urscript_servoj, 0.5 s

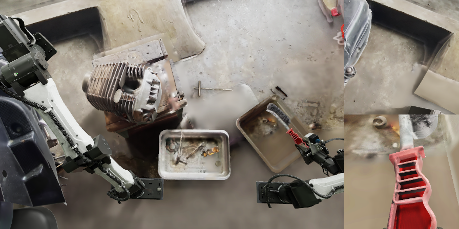R joints -65 144 48 -5 -48 -102, 214 -450 -282, 62 42 -66, 55 -83 -1, 35. L joints 32 116 144 -73 -2 -10, 416 558 233, 59 41 -70, 65 -75 11, 38. Camera 75 132 880, 22 3 -97, 3 -100 -2
servoj([-1.1282, 2.5056, 0.8419, -0.0819, -0.8348, -1.7874]) # right
rq_move(161) # right
servoj([0.5570, 2.0215, 2.5145, -1.2679, -0.0424, -0.1832]) # left
rq_move(152) # left

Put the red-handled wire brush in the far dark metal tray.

servoj([-1.0830, 2.5532, 0.8345, 0.0744, -0.7356, -1.6978]) # right
rq_move(255) # right
servoj([0.5588, 2.0040, 2.4995, -1.2366, -0.0412, -0.1821]) # left
rq_move(154) # left
